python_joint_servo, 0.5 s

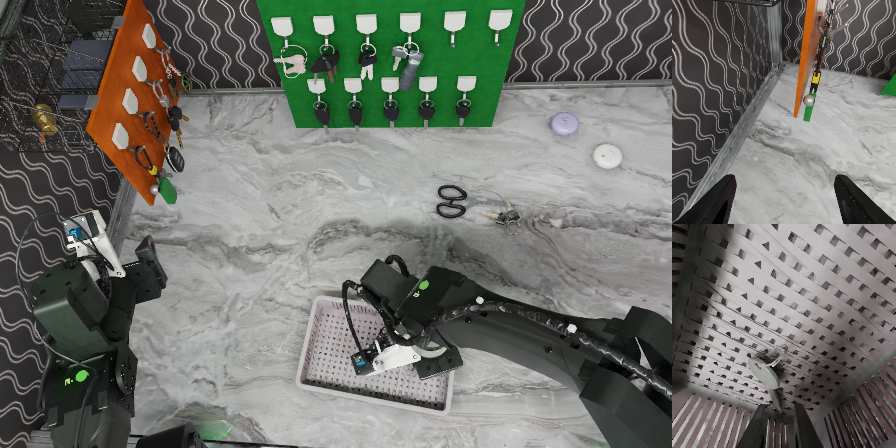R joints 56 107 71 -53 1 -56, 192 -36 37, 1 -1 -100, 93 35 1, 18. L joints 20 42 32 -16 4 1, 279 399 217, 86 28 -44, 31 -95 0, 68. Camera -3 -1 868, 44 13 -89, 7 -99 -11
right.servo_j([0.978, 1.873, 1.231, -0.924, 0.025, -0.972])
right.gripper.move(0.018)
left.servo_j([0.345, 0.737, 0.558, -0.272, 0.065, 0.014])
left.gripper.move(0.068)

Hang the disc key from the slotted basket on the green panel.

right.servo_j([0.975, 1.904, 1.232, -0.926, 0.021, -0.968])
left.gripper.move(0.067)
